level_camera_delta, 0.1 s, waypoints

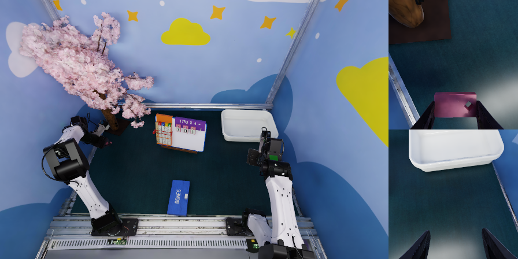R 305 682 399, 13 75 65, 98 0 -20, 63. L -529 829 570, 18 90 39, 91 0 -41, 49. Camera 894, 1 78 63, 100 -1 0

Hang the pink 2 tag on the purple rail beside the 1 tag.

R440500510511479511501 L530500470491484483459
